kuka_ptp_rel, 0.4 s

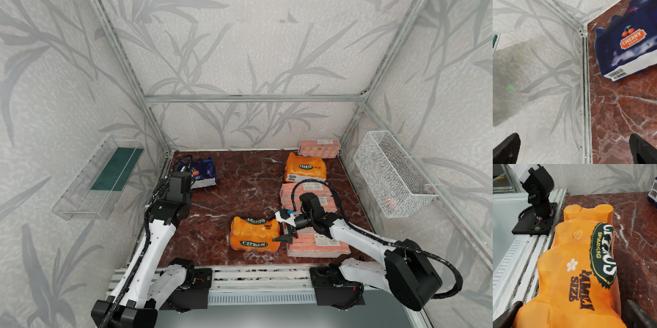R joints 30 68 28 -6 -59 -36, 156 -50 149, -10 93 -36, 99 8 -7, 87. L joints -11 55 56 -42 -38 25, 284 356 275, 70 49 -52, 1 -73 -69, 92. Camera -116 57 901, 64 0 -77, -1 -100 -1

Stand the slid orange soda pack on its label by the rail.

R: PTP_REL {A1 -0.42, A2 -0.71, A3 0.34, A4 1.74, A5 1.97, A6 0.07}
R: GRIP(48.3)
L: GRIP(92.8)
